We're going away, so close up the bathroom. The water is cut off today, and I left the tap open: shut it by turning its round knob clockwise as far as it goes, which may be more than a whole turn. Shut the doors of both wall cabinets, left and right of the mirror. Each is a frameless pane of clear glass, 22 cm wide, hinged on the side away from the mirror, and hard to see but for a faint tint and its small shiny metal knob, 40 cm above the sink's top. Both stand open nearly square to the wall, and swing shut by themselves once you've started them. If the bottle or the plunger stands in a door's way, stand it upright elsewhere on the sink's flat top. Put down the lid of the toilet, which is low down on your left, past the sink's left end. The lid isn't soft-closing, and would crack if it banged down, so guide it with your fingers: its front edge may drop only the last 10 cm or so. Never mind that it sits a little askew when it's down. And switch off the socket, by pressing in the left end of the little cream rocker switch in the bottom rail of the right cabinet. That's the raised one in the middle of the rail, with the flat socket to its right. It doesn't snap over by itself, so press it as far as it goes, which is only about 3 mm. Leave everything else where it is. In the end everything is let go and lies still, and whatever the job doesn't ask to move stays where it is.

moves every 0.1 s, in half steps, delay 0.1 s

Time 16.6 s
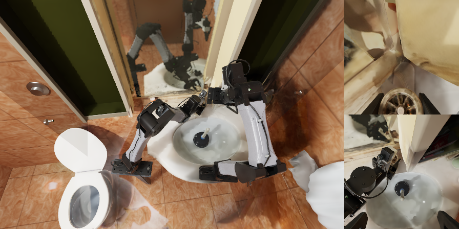C562 R557654352503588548600501492092 L555717388562548562571499430045

L497500486504550498490
L497502488504550498490
L498502490502550498490
L498504490502552500490
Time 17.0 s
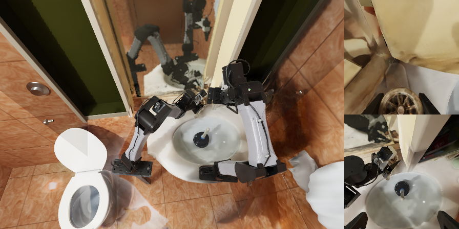C562 R557654352503588548600501492092 L555717387576547544551499414045

L498502490500552500490
L498502490500552498490
L496502492500536498490
L496502494500520498490
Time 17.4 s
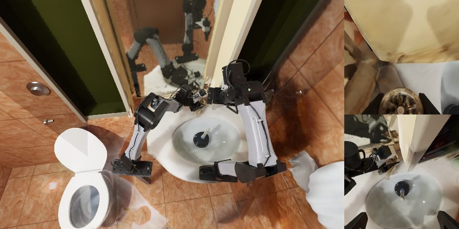C562 R557654352503588548600501492092 L556717386586547522526499403045

L496502496500508498490
L494502498
L494502498
L494502498
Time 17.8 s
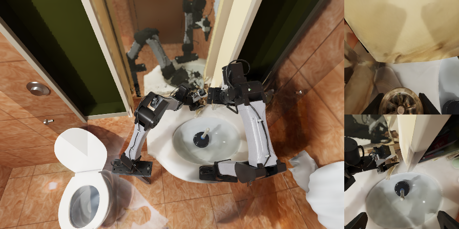C562 R557654352503588548600501492092 L556717386587546518521499402045

L496502498
L496502498
L494496498498502500520
L492492496498502500520
L488484497500486500514
L493476486500472500500
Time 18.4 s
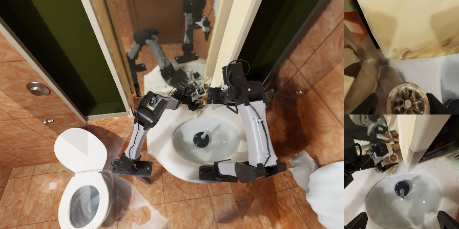C562 R557654352503588548600501492092 L554717387587546518522498402063

L495468484502456500500
L498452492508446498500
L510444498514444495500
L510448504516440495500
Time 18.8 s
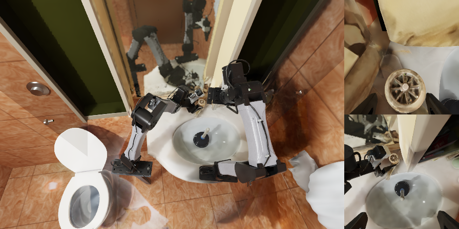C562 R557654352503588548600501492092 L551718385581551530538495408063

L504460510514438495500
L500468510514434495500
L501474512514434493500
L499474514514432493500
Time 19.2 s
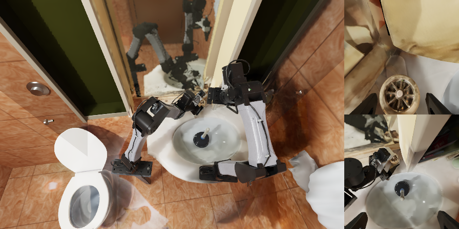C562 R557654352503588548600501492092 L552718385570552549559497419063

L499476516514432493500
L495484516514432493500
L495488518514432493500
L495496518512432495500
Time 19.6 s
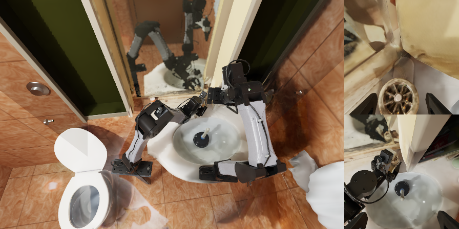C562 R557654352503588548600501492092 L553717386554551567578499438063

L489506513508432498500
L482512505506432502500
L478512499504446504493
L476512495504462506493
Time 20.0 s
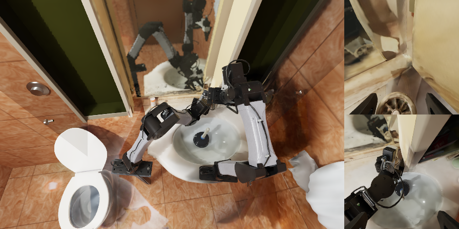C562 R557654352503588548600501492092 L555715390535547581592498461062

L479508489504492506486
L483504487504514506486
L489504482504532504486
L495492482506544502489
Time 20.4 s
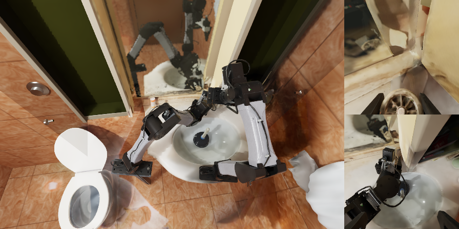C562 R557654352503588548600501492092 L553717389532548581593499463045

L497488482506550500490
L497490482506552500493
L497492484506552500493
L497496484506552500490
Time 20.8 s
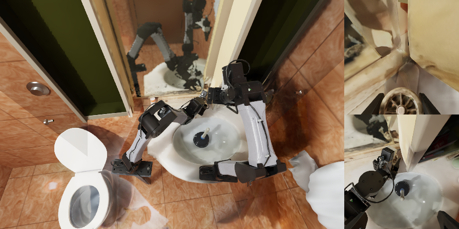C562 R557654352503588548600501492092 L554717389552548570580499440045

L497498484504550498490
L497500486504550498490
L497502488504550498490
L497504488504552498490
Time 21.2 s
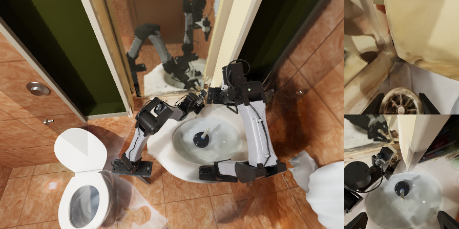C562 R557654352503588548600501492092 L555717388569548554562499421045

L497504488502552498490
L498504490502552500490
L498504490500552500490
L498502490500552500490
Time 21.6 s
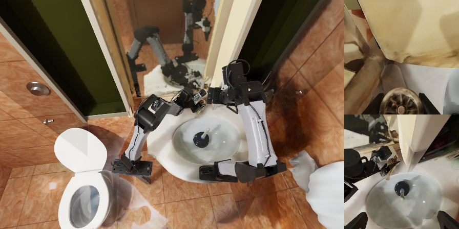C562 R557654352503588548600501492092 L556717387581547536541499409045

L494498492500536500520
L492492494500520500520
L490486492500492500514
L495484482500474502500
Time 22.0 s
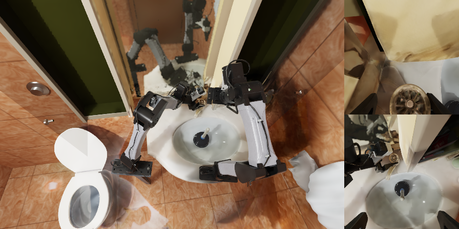C562 R557654352503588548600501492092 L554716388587546519523498403063

L493478482502458502500
L496458490508448500500
L508444498514444495500
L510444504516440495500
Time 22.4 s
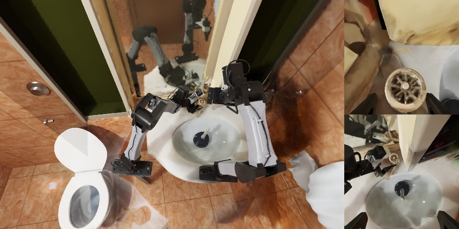C562 R557654352503588548600501492092 L551718385580551530538494408063

L506458508514438495500
L502468510514436495500
L501476512514434493500
L499478514514432493500
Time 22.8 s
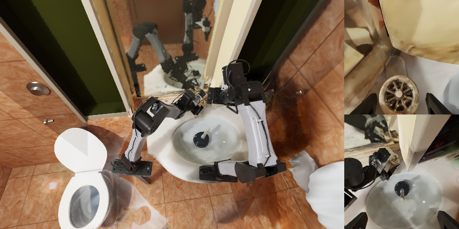C562 R557654352503588548600501492092 L552717385570552549559497419063

L497482516514432493500
L495490516514432493500
L493494518512432495500
L493498518512432495500
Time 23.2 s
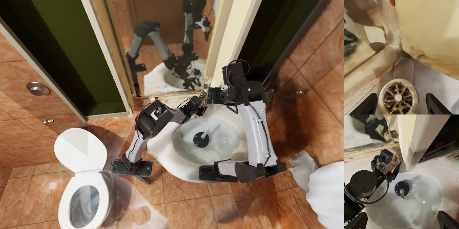C562 R557654352503588548600501492092 L553717386554551567578499438063

L491502512510432498500
L482510505506430502500
L480514499504446504493
L476512493504462506493
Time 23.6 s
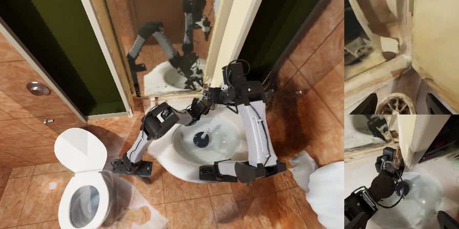C562 R557654352503588548600501492092 L555715390535547581592498461062

L479506489504492504486
L483502487506514504486
L489502482506532504486
L497490482506546502489
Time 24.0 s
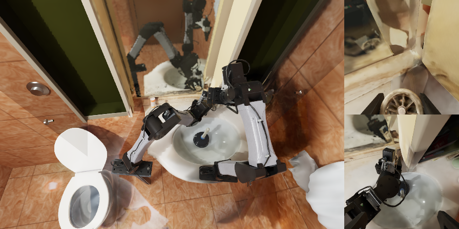C562 R557654352503588548600501492092 L553717389532548581593499464045

L497486484506550502490
L497486482506552502493
L497490484506552500493
L497492484506552500490
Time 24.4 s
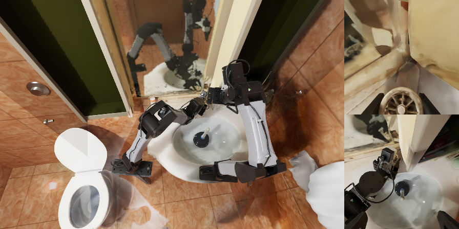C562 R557654352503588548600501492092 L554718389552548570581499441045

L497494486504552500490
L497498486504552498490
L497500488504552498490
L497500488504550498490
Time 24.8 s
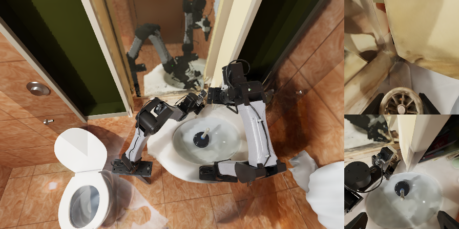C562 R557654352503588548600501492092 L555718388569548554562499421045

L498500490502552498490
L498502490502552500490
L498500490502552500490
L498500490500552498490
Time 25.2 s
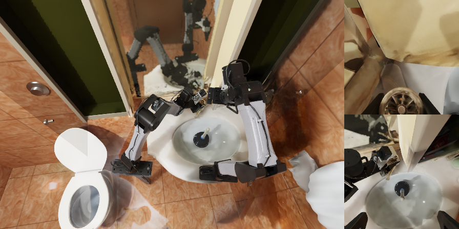C562 R557654352503588548600501492092 L556717387582547533538499408045

L498500492500536498490
L496500494500520498490
L496500496500508498490
L496500498
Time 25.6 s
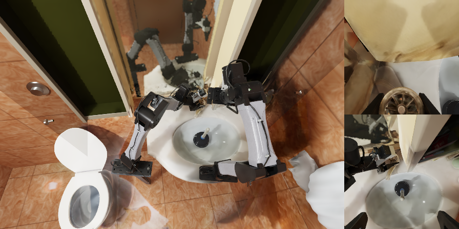C562 R557654352503588548600501492092 L556717386586547519522499402045

L496500498
L496500498
L496500498
L496500498
L494494498500502498520
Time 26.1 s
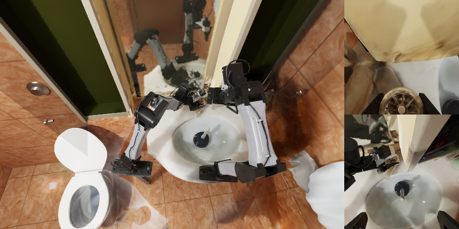C562 R557654352503588548600501492092 L556717386586547518521499402045

L492490498500502498520
L490482496500486498514
L495474486500472500500
L495468484502456500500
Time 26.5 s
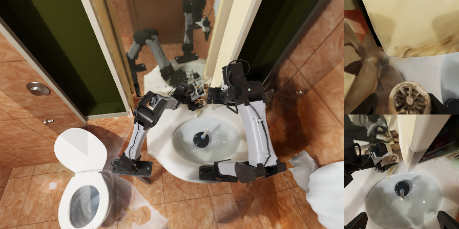C562 R557654352503588548600501492092 L554717387587546518522498402063

L498452492508446500500
L510444498514444495500
L510448504514440495500
L504460508514438495500
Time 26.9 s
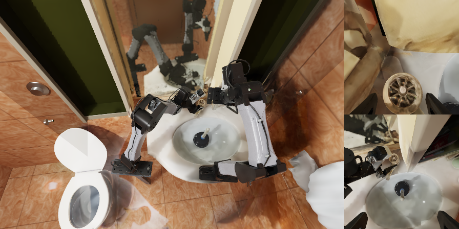C562 R557654352503588548600501492092 L552717385579551535543496410063

L500468510512434495500
L499474512514434493500
L499474514514432493500
L497478516516432493500
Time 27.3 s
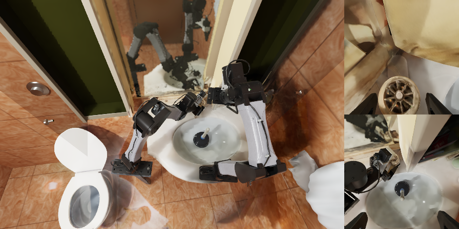C562 R557654352503588548600501492092 L553718385566552554564498423063

L495486516514432493500
L495490516514432493500
L495494518512432495500
L491502512510432498500
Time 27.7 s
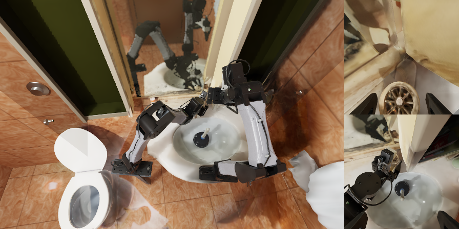C562 R557654352503588548600501492092 L554716387549550571582499443063

L484508507506432500500
L478512499504446504493
L476514495504462506493
L479506489506492506486
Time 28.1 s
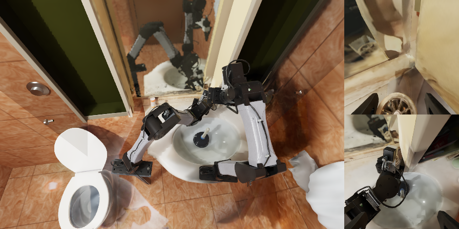C562 R557654352503588548600501492092 L554715390532547582594498465059

L485504487506514506486
L489504482504532504486
L497492482506544500489
L497490484506550502490
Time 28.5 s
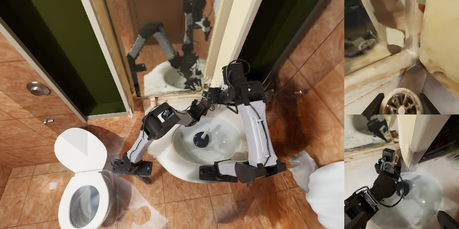C562 R557654352503588548600501492092 L553717389536548580591500459045

L497490482506552500493
L497494484504552500493
L497496484504552500490
L497498486504552498490
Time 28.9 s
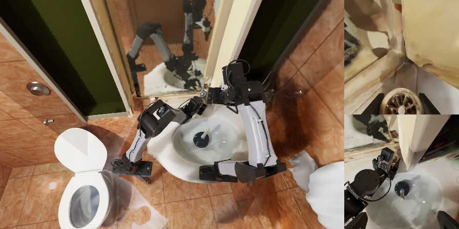C562 R557654352503588548600501492092 L554717389557548567576500435045

L497502486504552498490
L497502486502552498490
L497504488502550498490
L498504490502550498490
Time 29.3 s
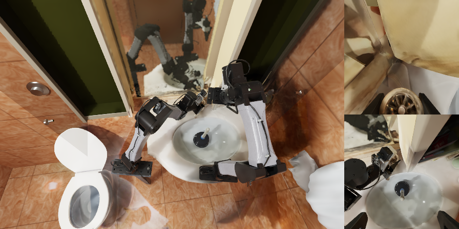C562 R557654352503588548600501492092 L555717388573547549556500417045

L498504490500552500490
L498504490500552500490
L498504490500552500490
L494498492500534500520
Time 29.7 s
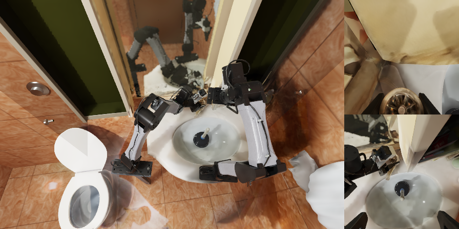C562 R557654352503588548600501492092 L556717386584546527531499405045

L492494494498518500520
L490486492500492500514
L497484482500476502500
L495478482502460502500
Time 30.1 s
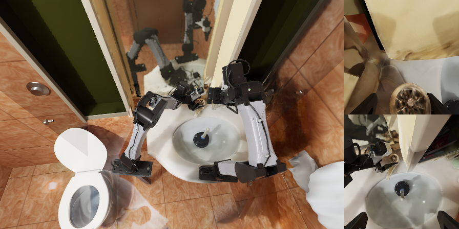C562 R557654352503588548600501492092 L553717388586547520524497403063

L496458490508448500500
L508446496514444495500
L510444504516440495500
L506458508514438493500
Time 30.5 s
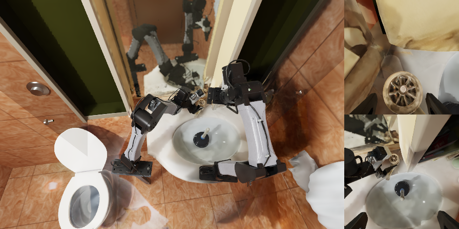C562 R557654352503588548600501492092 L551717385579551535543495410063

L502466510514436495500
L499474512514434495500
L499476514514432493500
L497480516514432493500
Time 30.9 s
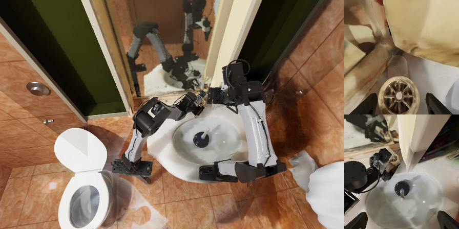C562 R557654352503588548600501492092 L553717385566552554564498423063

L495486516514432493500
L493492518514432493500
L495496518512432495500
L491504512510432498500
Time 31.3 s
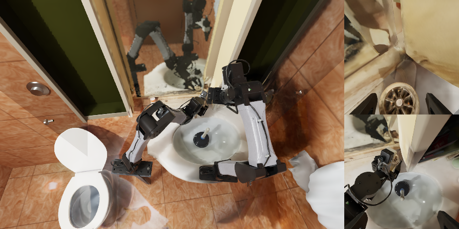C562 R557654352503588548600501492092 L554716387550549571582499443063

L484508505506432500500
L480510499504446504493
L476512493504462506493
L478508491504492506486
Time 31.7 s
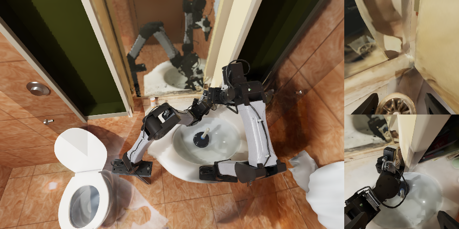C562 R557654352503588548600501492092 L554715390532547582594498465059

L483506487504514506486
L489504480504532504486
L495492482506544502489
L497488482506550500490
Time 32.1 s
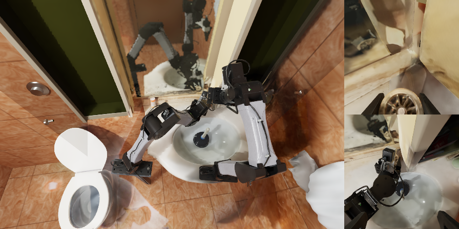C562 R557654352503588548600501492092 L553717389537549579591499458045

L497490482506552500493
L497492482506552500493
L497494484506552500490
L497498486504550498490
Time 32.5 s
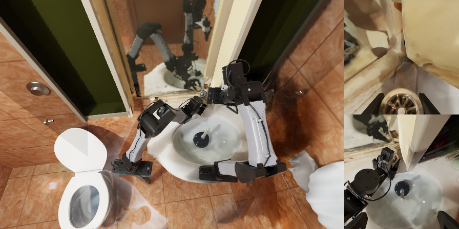C562 R557654352503588548600501492092 L554717389557548566576499435045

L497500486504550498490
L497500486504550498490
L497502488504550498490
L498502490502552498490
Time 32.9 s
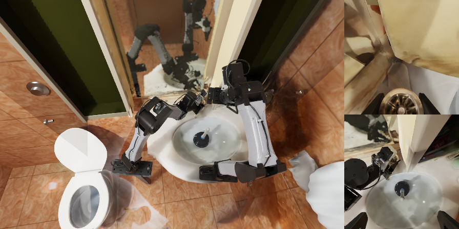C562 R557654352503588548600501492092 L555717388573547549556499417045

L498504490502552498490
L498502490500552500490
L498502490500552500490
L496502492500536500490
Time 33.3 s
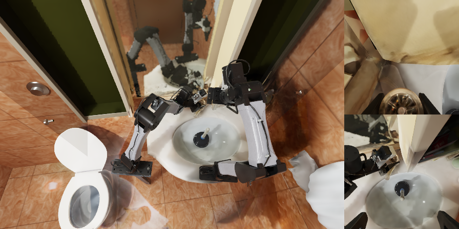C562 R557654352503588548600501492092 L556717386584547528532499405045

L496502494500522498490
L500500500500500500490
hold
hold
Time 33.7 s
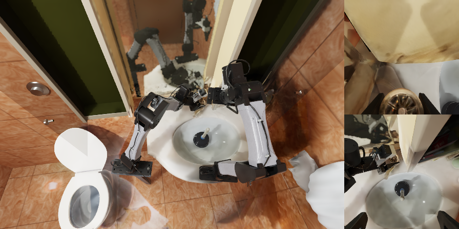C562 R557654352503588548600501492092 L556717386585548521525498403045

hold
L500500500500500500522
L498500500500500500522
L500500500500500500515
L508502492
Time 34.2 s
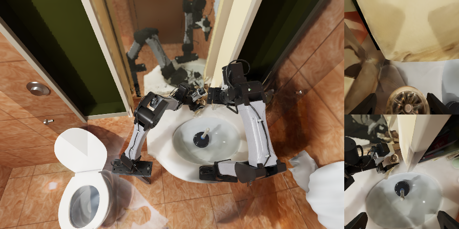C562 R557654352503588548600501492092 L555717388585547522526498403065

L511504487
L510504490
L487482487
L469464481
L452438468500486500500
L440408459504474500500
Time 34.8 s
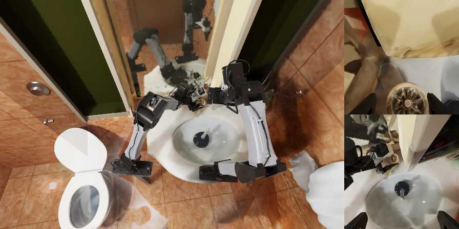C562 R557654352503588548600501492092 L553717386585548521526497403065

L434384459508452498500
L434376467510432498500
L447404474506434498500
L455428486506442498500
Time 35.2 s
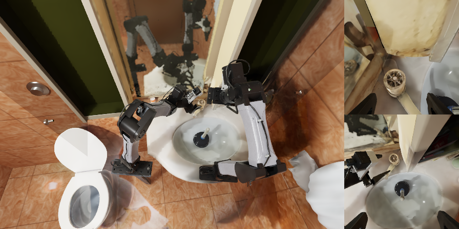C562 R557654352503588548600501492092 L544701377580547536542498409065

L462466506502456500500
L463494514498466502500
L472504511498478502500
L476502505500484502500
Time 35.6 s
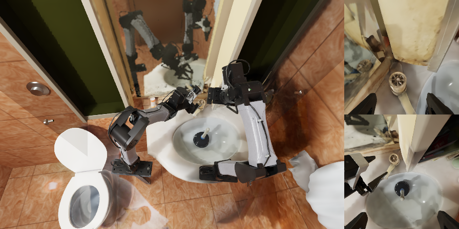C562 R557654352503588548600501492092 L542694376574545549556499417065

L480500503502488502500
L482498503502488502500
L486492503502492502500
L492488502504494500500
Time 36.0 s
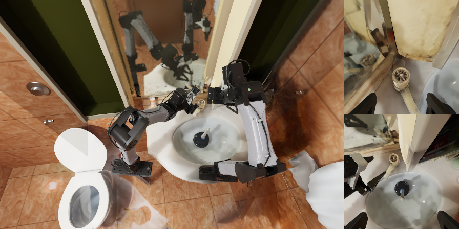C562 R557654352503588548600501492092 L540695377571547552559499420065

L496490500
hold
hold
hold
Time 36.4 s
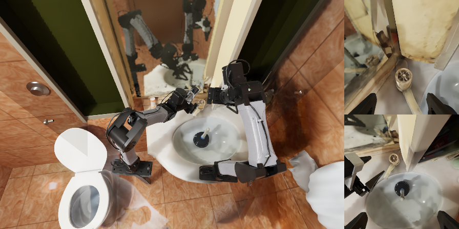C562 R557654352503588548600501492092 L539694377570546554561500421065

hold
L482440509512494489460
L461378518523484479460
L439324523535478470460
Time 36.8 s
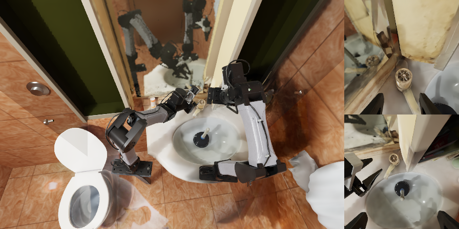C562 R557654352503588548600501492092 L538691377570545556562500421036

L425300526540472464474
L409312520538470464485
L404326512536468466500
L400330499536470464500
